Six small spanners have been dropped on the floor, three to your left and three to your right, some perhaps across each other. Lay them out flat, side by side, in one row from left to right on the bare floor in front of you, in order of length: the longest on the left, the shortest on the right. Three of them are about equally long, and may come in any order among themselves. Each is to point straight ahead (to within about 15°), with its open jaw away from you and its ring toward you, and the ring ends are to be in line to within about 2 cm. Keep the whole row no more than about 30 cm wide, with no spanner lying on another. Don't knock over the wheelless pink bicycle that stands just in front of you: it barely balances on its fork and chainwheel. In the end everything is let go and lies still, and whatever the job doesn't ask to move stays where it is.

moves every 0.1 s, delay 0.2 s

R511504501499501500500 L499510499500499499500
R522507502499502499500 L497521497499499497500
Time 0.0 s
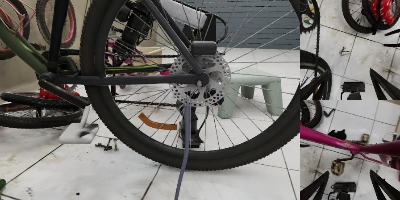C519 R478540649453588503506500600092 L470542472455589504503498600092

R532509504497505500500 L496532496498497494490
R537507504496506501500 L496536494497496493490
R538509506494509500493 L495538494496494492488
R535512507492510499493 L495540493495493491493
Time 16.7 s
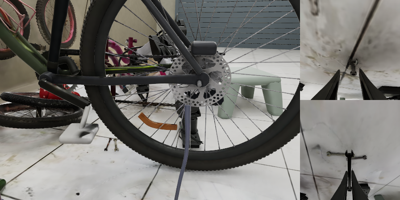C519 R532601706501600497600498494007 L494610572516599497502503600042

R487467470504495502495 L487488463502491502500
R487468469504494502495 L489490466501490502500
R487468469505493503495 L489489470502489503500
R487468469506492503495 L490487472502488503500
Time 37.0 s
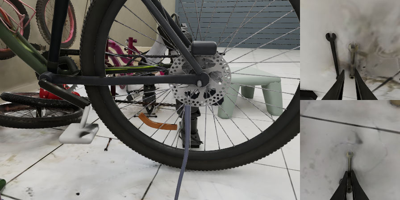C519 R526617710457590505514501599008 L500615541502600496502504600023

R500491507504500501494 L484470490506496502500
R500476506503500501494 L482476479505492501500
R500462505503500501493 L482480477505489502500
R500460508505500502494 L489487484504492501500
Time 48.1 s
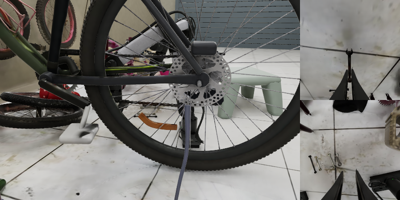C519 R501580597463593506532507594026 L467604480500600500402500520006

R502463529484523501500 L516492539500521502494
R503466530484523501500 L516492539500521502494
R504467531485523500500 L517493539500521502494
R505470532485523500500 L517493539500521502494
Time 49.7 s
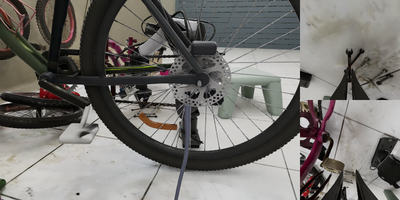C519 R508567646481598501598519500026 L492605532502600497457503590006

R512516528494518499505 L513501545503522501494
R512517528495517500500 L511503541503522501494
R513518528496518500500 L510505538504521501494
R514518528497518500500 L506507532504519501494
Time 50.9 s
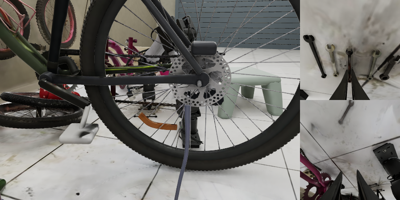C519 R522588676491600497575505434031 L499614552501600498500502600006

R523517529499525496500 L505507506
R524518528499525496500 L505508505
R524518529500525496500 L506509504
R524517530501524496500 L506507504
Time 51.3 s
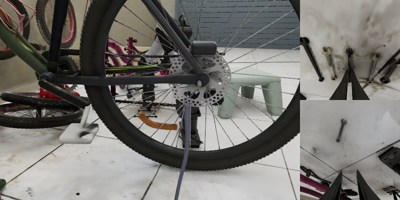C519 R528596688494600497553500415031 L499617553501600498501502600006

R523518529501522496500 L507507503
R519517527502519497500 L507506502
R517515524502517497500 L507506502
R513512519503513498500 L507506502
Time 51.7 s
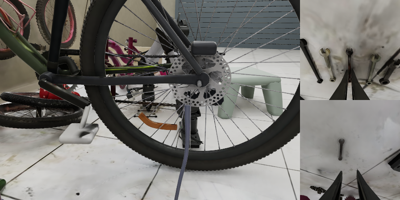C519 R535606696497600496532497405031 L498617554500600499501501600006

R511511516503511498500 L507506502
R508509511502508499500 L507506502
R507510505501506499500 L507506502
R506509502500504499500 L507506502
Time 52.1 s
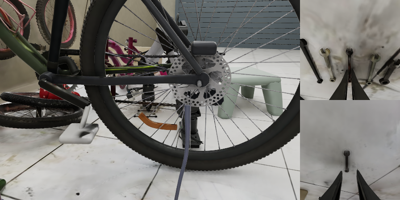C519 R537612702498600497520498402031 L498617554500600499501501600006

R506508501 L507506501
R506507502 L506506501
R506506502 L506506501
R505505501 L506506500
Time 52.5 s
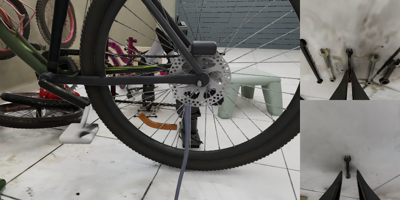C519 R538616702499600497518497402031 L498617554500600499502501600006

R505504501 L506506500
R505505501 L506506500
R505507501 L506506500
R505507500 L506506500
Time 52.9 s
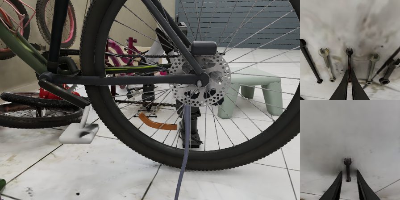C519 R538617702499600497517498402031 L498617554500600499502501600006

R505507500 L506506500
R505507500 L506506500
R505507500 L506506500
R505507500 L506506500
R505507500 L506506500
R505507500 L506506500
R505507500 L506506500
R505505500 L504498504501501500514
R505503500 L502490507503501501500
R505503500500501499470 L502487507503501501505
R505503501501501499470 L501485507503500500500
R506502497499501499491 L499471505503500501508
R507501497499502499494 L497456505504500501510
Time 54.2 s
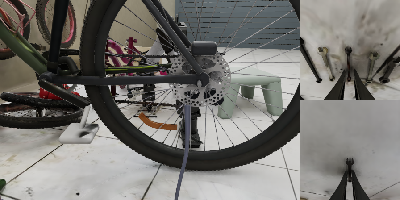C519 R538617703499600499517499402008 L499617554500600499503501600015

R506501497499501499494 L493453511507500503505
R505496501501501499494 L485450506510500504500
R505490505503501499494 L481452494509500504500
R505490505503501499494 L483461493507500503500
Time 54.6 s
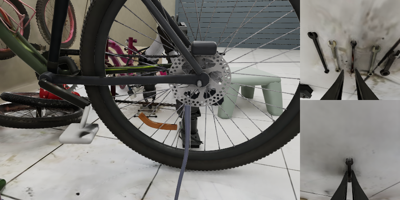C519 R538617703499600499517499402007 L500611552502600495504504600024

R504475505503501500494 L480466490507500503500
R504460504503501500494 L479469485506501503500
R503460510506501500494 L482472488506500503500
R497454514511500500494 L484474488506501504507
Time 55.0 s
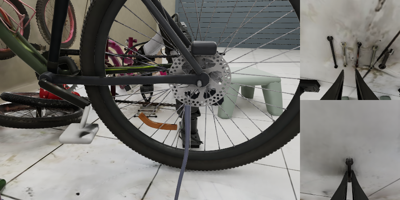C519 R538617702499600497517497402007 L497605548502600497503503600024

R492453504509499500494 L486477486505502503507
R489448497508499500494 L485478480504501502500
R490457505510499501494 L489482484504501502500
R488460501510497501494 L491483484504501502500
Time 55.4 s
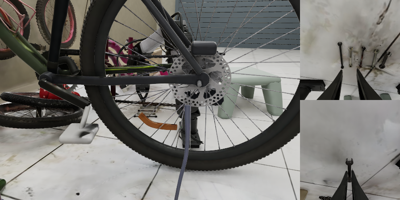C519 R537607698500600494518494402007 L491600542501600499503501600030

R485460492509495501494 L491484482503501502500
R480456486509493501494 L487482478503500502500
R485462494510495502494 L490483484503501502500
R486463494511494502494 L490484483503501502506
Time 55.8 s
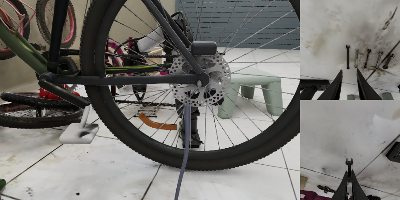C519 R533598693500600496524496403007 L488598536501600499503501600030

R485461489511491502494 L489485481503501502506
R481456484513489503494 L487484476503501502500
R487463493512492503494 L491485483503501502500
R488463492512492504494 L491485482503502502500
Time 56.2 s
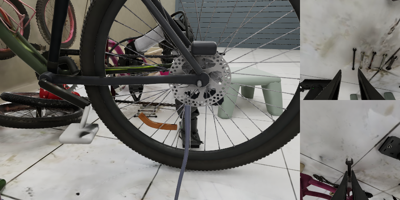C519 R527590686499600500533501406007 L484597529502600499502501600036

R487462487512489505494 L489485479503501502500
R485459485514488506494 L487485476503501502500
R485455484515487507494 L487486475503501503506
R485455481514486507494 L486486475502502503506
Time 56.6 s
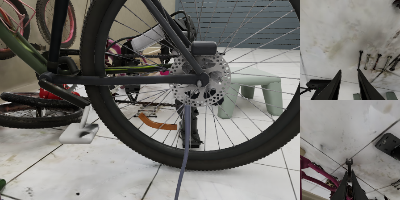C519 R523582680496600507544508411007 L481596523502600499502501600036

R487458483513488507494 L488487476502502503500
R487459481514487509494 L486488474502502503500
R488459477514485509494 L484489472502502503500
R492465482512488508494 L487489477502502503500
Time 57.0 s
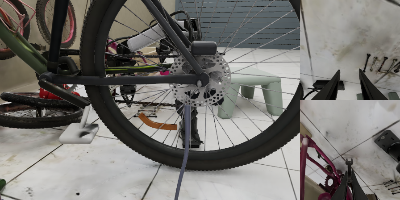C519 R518573673489598515557519420007 L477595514503600499502501600041

R492467483511487509494 L488492480502502503506
R492469479510484508494 L488496481502502503506
R490468472510480509494 L490502482501501502506
R489468469509478510494 L492507487
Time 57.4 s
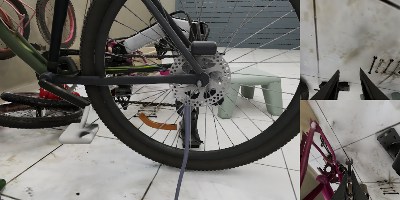C519 R514566665480596520568529433007 L473595506503600500502500600046

R490472467506478509494 L495510493
R490475466504478508494 L497511495
R490479464502479507494 L498509496
R490480464501479507494 L498507496
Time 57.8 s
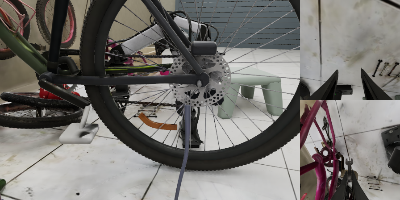C519 R510560653469593517582536456007 L471599503502600500503500600050

R491483464499480506494 L498505497500500501505
R492485464498480506494 L498505497
R492488463498480505494 L498504498
R491491463498480504494 L498504498
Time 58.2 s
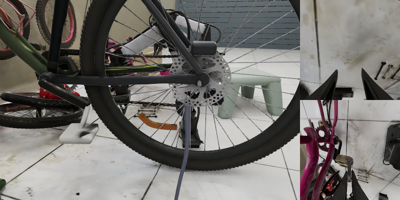C519 R506558640463593506591537480007 L471602502503600500504500600054

R489494463498480502494 L498504498
R488496463499480501494 L498504498
R489499463500479500494 L498501498
R490501464500479499494 L497499498
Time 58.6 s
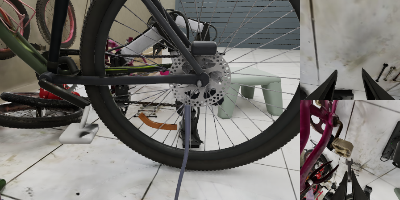C519 R504559628464593496593536501007 L471604502503600500505500600055

R492503466502479497494 L497497498
R493505466503478496494 L497497498
R493506467504477495494 L497497498
R493505469503477495494 L497497498
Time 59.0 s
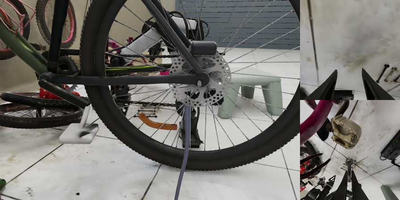C519 R501564614475597491593526527007 L471605502503600500505500600055

R493506470503477495494 L497497498
R493507470503476495494 L497497498
R495510471503476495494 L498497499
R495512472503475495494 L498497499
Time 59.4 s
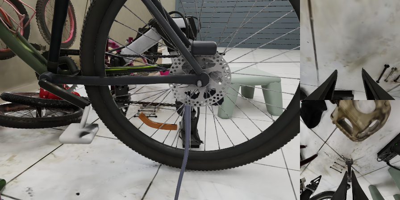C519 R500572605489599496586511549007 L471605502503600500504500600055

R496515473502475496494 L498497499
R496517474501474497494 L498497499
R498521476499473498494 L498497500
R502526479500472497494 L498497500
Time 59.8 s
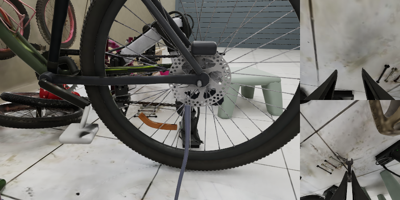C519 R499580597499600502572500569007 L471605502503600500504500600055

R506532484500471497494 L498497500
R507534485500471497494 L498497500
R507533488499471498494 L498497500
R507533489499470498494 L498497500
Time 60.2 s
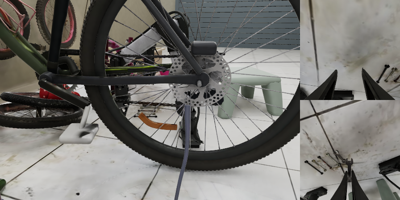C519 R498592590500600503552498586007 L471605502503600500504500600055

R506530492499471498494 L498497500
R506527493499473498494 L498497500
R505522494498476498494 L498497500
R504519495498479499494 L498497500
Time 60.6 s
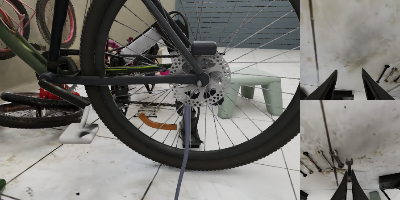C519 R500604587501600503527497596007 L471605502503600500504500600055

R503515496498484499494 L498497500
R503512497499488499494 L498497500
R502509497498492499494 L498497500
R501507497498495499494 L499498500
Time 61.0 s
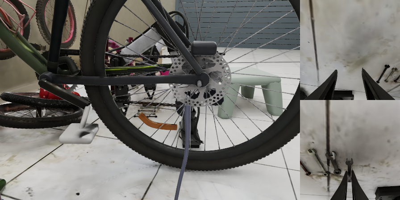C519 R501611586501600503511497599007 L471605502503600500504500600055

R501505497498496499494 L499498501
R501505497498497499494
R501504497498497499494
R501504497498498499494
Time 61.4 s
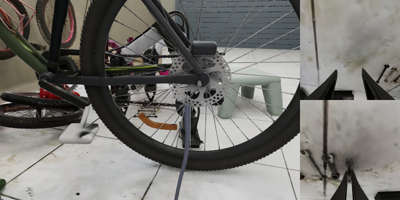C519 R501615586501600503506497600007 L471605501502600500504500600055

R501504496498498499494
R501504496
R501502497
R501502497
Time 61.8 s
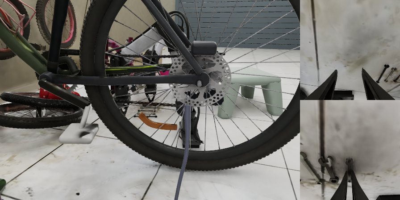C519 R501618586501600503506497600007 L471605501502600500504500600055

R501501497
R501501497
R501502497
R501502497
R501502497
R501501497
R498495494497498501514
R496489491495498502500
R496486491495498502506
R496484492495498502500
R496468491495498502507
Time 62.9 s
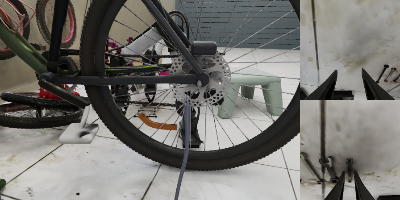C519 R501618586501600503505497600020 L471605502502600500504500600055

R495451490495498502509
R490433482493498504523
R486424476492498505519
R486428471492498504536
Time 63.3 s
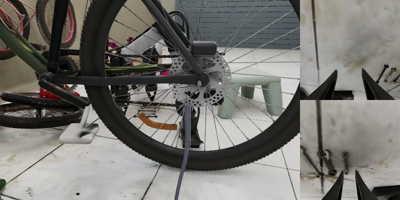C519 R502611587504600507505493600030 L471605502502600500504500600055

R486435467493499504528
R488452469494500503534
R490468473496500501522
R495483484497501500510
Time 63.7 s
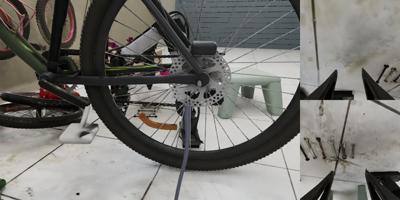C519 R499593582502600505503495600070 L471605502502600500504500600055

R497488489497501500500
R498488493496501501500
R498488493496500501500
R498489493496500501500
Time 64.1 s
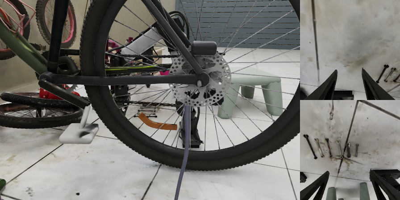C519 R497588576502600505503495600092 L471605502502600500504500600055

R498489493496500501500
R498489493496500501500
R498489493496500501500
R498489493496500501500
R499491495497500500500
R500493497
R500496498
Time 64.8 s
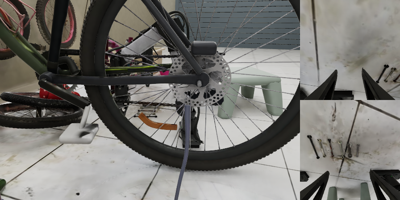C519 R497586575501600503504497600092 L471605502502600500504500600055

R500497499
R500498499
R500498499
R500498499
R500498499
R500498499
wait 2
